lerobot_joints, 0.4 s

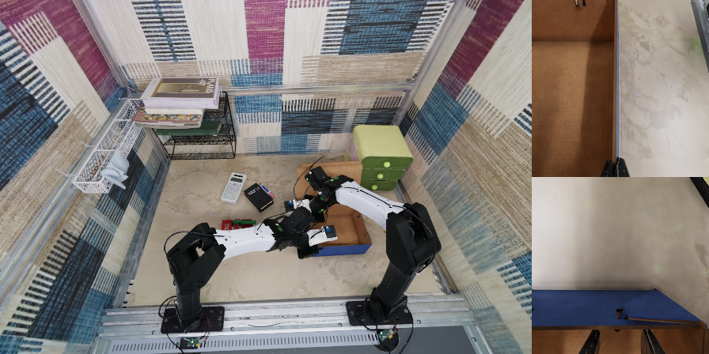R joints 26 102 76 -50 -20 -64, 313 -90 95, 3 40 -92, 100 3 5, 32. L joints -59 106 68 -11 20 23, 196 -132 95, 1 -71 -71, -100 -2 1, 2. Camera -109 46 883, 63 0 -78, -3 -100 -3
{"right_j1.pos": 26.4, "right_j2.pos": 101.9, "right_j3.pos": 75.6, "right_j4.pos": -50.0, "right_j5.pos": -19.8, "right_j6.pos": -63.8, "right_grip.pos": 34, "left_j1.pos": -58.7, "left_j2.pos": 106.3, "left_j3.pos": 68.3, "left_j4.pos": -10.9, "left_j5.pos": 20.2, "left_j6.pos": 22.9, "left_grip.pos": 3}

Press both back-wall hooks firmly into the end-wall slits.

{"right_j1.pos": 27.1, "right_j2.pos": 104.0, "right_j3.pos": 74.1, "right_j4.pos": -46.7, "right_j5.pos": -18.9, "right_j6.pos": -62.2, "right_grip.pos": 35, "left_j1.pos": -58.7, "left_j2.pos": 106.3, "left_j3.pos": 68.3, "left_j4.pos": -10.9, "left_j5.pos": 20.1, "left_j6.pos": 22.8, "left_grip.pos": 0}
